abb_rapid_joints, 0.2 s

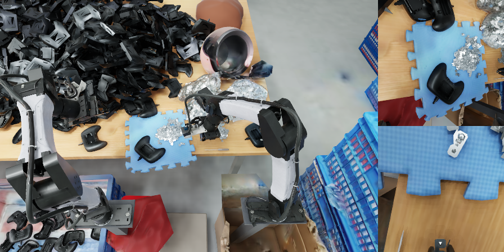R joints 35 113 79 -49 -11 -71, 298 -62 44, -2 23 -97, 96 28 4, 8. L joints 22 79 79 -75 35 10, 285 319 239, 40 -46 -79, 0 -86 50, 84. Camera -192 21 886, 55 -2 -84, -2 -100 1
T_ROB_R: MoveAbsJ [34.8,113.4,78.8,-49.3,-11.2,-70.8], vmax, fine, tool0;
T_ROB_R: g_MoveTo 7.8;
T_ROB_L: MoveAbsJ [21.5,79.0,78.7,-75.3,35.4,10.5], vmax, fine, tool0;
T_ROB_L: g_MoveTo 84.4;

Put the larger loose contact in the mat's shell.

T_ROB_R: MoveAbsJ [40.8,113.0,82.7,-48.4,-8.7,-56.1], vmax, fine, tool0;
T_ROB_R: g_MoveTo 0.0;
T_ROB_L: g_MoveTo 84.0;
